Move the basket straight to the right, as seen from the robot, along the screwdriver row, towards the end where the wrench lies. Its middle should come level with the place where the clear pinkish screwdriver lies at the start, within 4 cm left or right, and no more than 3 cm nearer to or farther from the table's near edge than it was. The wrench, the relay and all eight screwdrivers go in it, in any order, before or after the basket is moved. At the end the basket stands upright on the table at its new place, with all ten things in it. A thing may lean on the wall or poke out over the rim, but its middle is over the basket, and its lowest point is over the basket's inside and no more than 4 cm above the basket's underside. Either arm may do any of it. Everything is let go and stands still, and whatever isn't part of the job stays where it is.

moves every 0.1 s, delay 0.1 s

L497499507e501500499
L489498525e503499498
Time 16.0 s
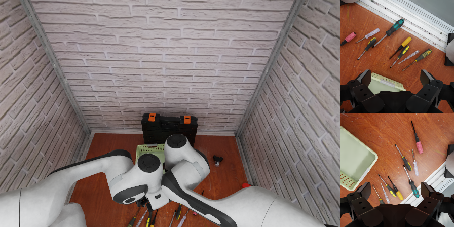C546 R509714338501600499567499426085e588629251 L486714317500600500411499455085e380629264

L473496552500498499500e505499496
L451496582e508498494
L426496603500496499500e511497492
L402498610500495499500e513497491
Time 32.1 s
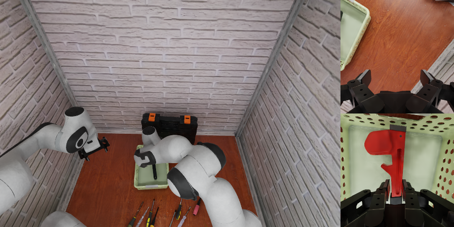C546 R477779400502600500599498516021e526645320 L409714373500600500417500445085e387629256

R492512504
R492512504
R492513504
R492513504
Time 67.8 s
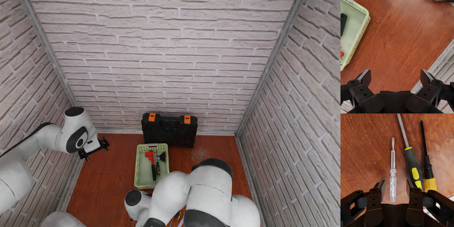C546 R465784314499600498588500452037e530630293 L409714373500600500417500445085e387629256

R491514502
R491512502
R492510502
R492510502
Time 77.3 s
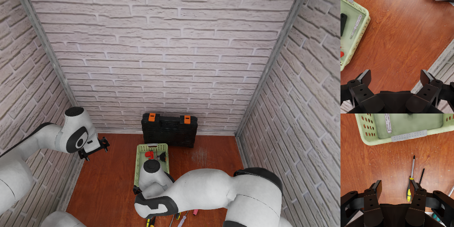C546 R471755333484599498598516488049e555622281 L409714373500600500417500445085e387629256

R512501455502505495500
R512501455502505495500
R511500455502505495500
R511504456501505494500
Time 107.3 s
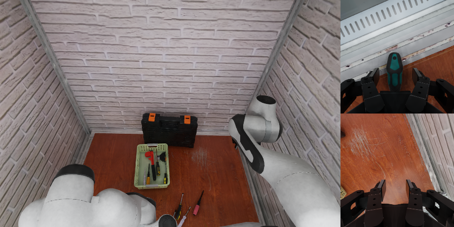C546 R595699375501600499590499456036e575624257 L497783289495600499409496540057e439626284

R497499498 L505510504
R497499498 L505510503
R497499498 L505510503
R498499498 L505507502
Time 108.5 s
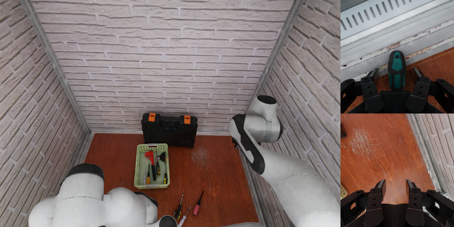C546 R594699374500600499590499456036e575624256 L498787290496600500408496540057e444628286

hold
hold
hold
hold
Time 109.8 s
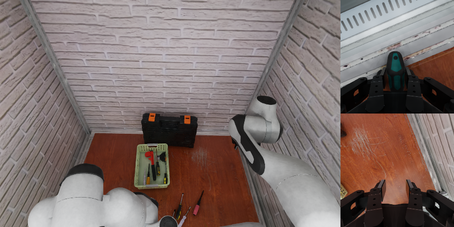C546 R594699374500600499590500456036e575625256 L498786290495600500408496540030e442627285

L487430526499492503490
L483437533499492502490
L478453538499493501490
L475467539498493502490
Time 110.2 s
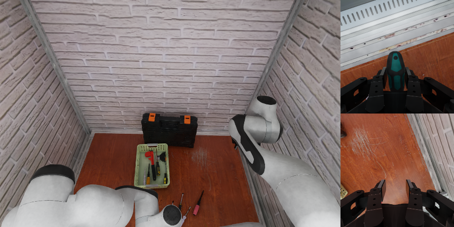C546 R594699374500600500590500456036e575625256 L497769297491600500406492533030e426622282

L473478539498493503490
L472482539498493503490
L474483540499494503490
L475481541499494503490
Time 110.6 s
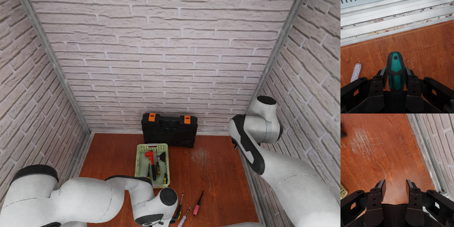C546 R594699374500600500590500456036e575625256 L491764310489599498404489524030e418621282

L477479542499495503490
L478478542499495503490
L478477542500495503490
L478477541500495504490
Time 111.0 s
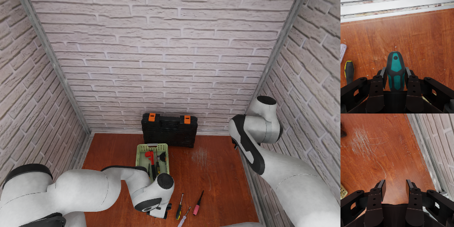C546 R594699374500600500590500456036e575625256 L486761323485599497402486517030e416621283

L477478541500495504490
L478478540499495504490
L478479540499495503490
L478480540499495504490
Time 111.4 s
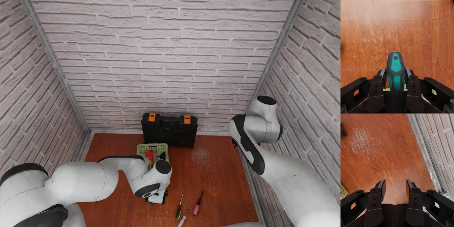C546 R594699374500600500590500456036e575625256 L480757336482598497402482510030e415621285

L479482541499495504490
L480483541499495504490
L481485541499495504490
L481486542499495505490
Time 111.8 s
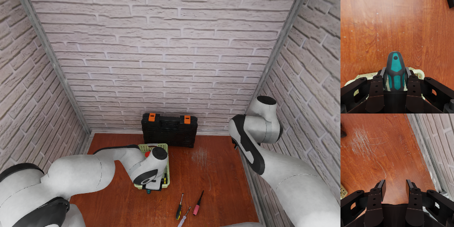C546 R594699374500600500590500456036e575625256 L475752349479598497402479502030e415621286

L481489542499495505490
L481492542498495505490
L484505537498495505490
L486518533498495506490
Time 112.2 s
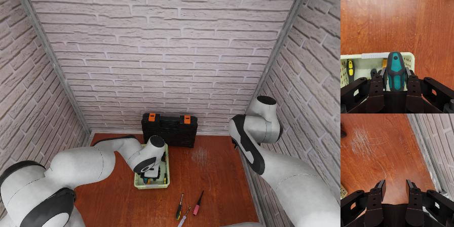C546 R594699374500600500590500456036e575625256 L469749362476597496403476495030e418622290

L490532522498495506490
L495542514499495505490
L499547507500494505490
L501544503500494505490
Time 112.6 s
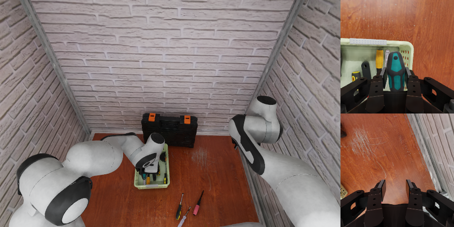C546 R594699374500600500590500456036e575625256 L466758368472596494405471490030e425624297

L501533502500495504490
L503525502500496502490
L504519502
L504515501
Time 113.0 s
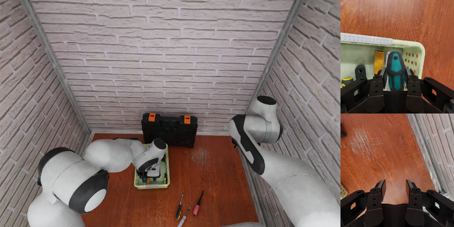C546 R594699374500600500590500456036e575625256 L465770369468595493407468485030e433628304

L504513500
L504510499500498500490
L504508499
L504507500
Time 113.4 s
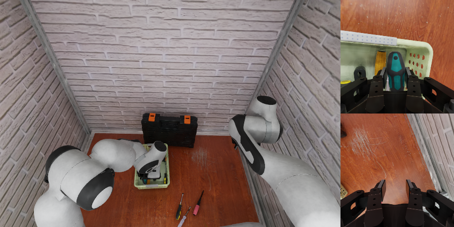C546 R594699374500600500590500456036e575625256 L465774369468595493407467484030e436629307

L504507500
L504508500
L504508499
L504505499
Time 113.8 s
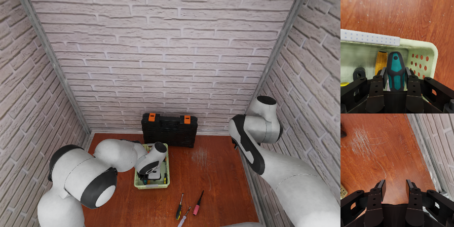C546 R594699374500600500590500456036e575625256 L465777369468594493407467484030e438630308

L504502499
L504499499
L505498499
L504498499
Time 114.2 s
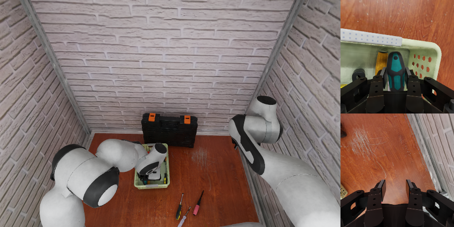C546 R594699374500600500590500456036e575625256 L465778369468594493407467483030e439631309

L503498498
L501499498
L500499498
L499499498
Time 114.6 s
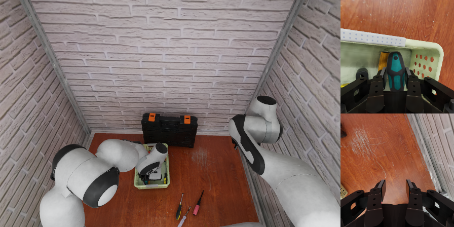C546 R594699374500600500590500456036e575625256 L466778369468595494407468483030e439631309

L499499498
L500499498
L500499498
L501499498
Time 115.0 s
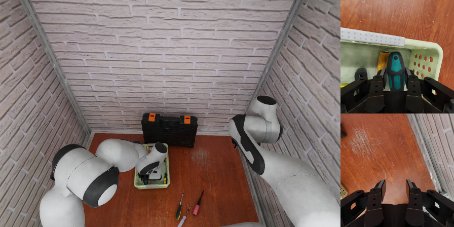C546 R594699374500600500590500456036e575625256 L466778369468595493407467483030e439631309

hold
hold
hold
hold
L500498500500501500514
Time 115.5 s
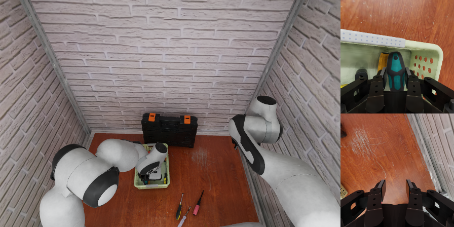C546 R594699374500600500590500456036e575625256 L466778369468595493407467482030e439631309

L500498500500501500514
L501484499500501500514
L501470498500501500508
L508452492499505497488
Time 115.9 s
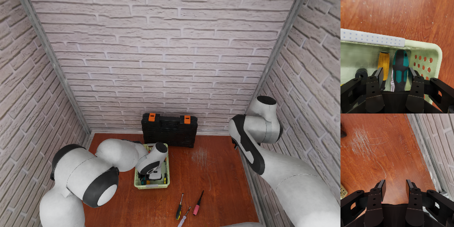C546 R594699374500600500590500456036e575625256 L466777369468594492407467483044e438631308

L515439486499508493488
L523444477499510491488
L527454470500510491500
L528473464500510492500
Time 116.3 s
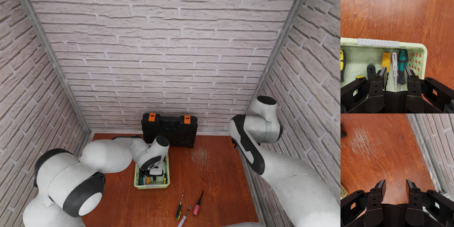C546 R594699374500600500590500456036e575625256 L471761368472596493405472489032e431626301

L528489460500509493500
L528502459499509494500
L528509461500509494500
L529513464500509493500
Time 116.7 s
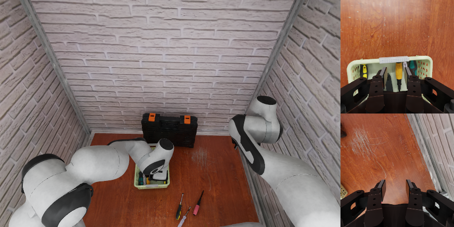C546 R594699374500600500590500456036e575625256 L481756358478597494403478498031e426624294

L529514465501509492500
L528514466501509492500
L528514467501508492500
L529514467501508492500
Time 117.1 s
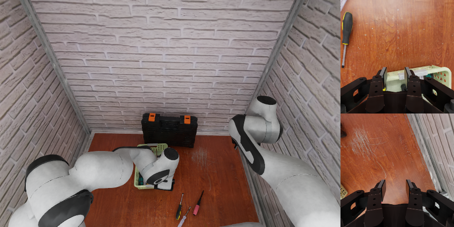C546 R594699374500600500590500456036e575625256 L491758348484599496402484507031e428623293

L529514468501509493500
L530515468501509493500
L531516468501509493500
L531519469501509493500
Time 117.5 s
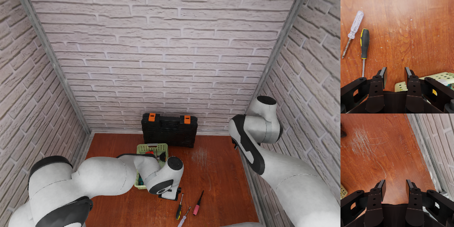C546 R594699374500600500590500456036e575625256 L501760338490599498402491515031e429624291

L531521469501509494500
L529524472501508494500
L526524475501507495500
L521523480501506495500
